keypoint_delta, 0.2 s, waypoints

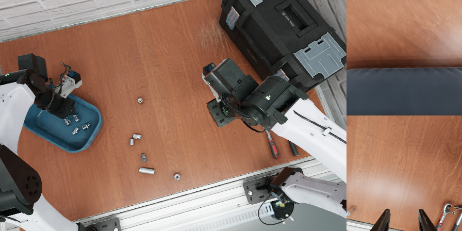R 132 603 151, -11 97 21, 87 -1 50, 40. L -360 742 179, 0 100 -2, 87 -1 -49, 24. Camera 768, 0 98 21, 100 0 0

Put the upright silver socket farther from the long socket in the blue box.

R500500500496500498504500502 L514461496507498487497501487
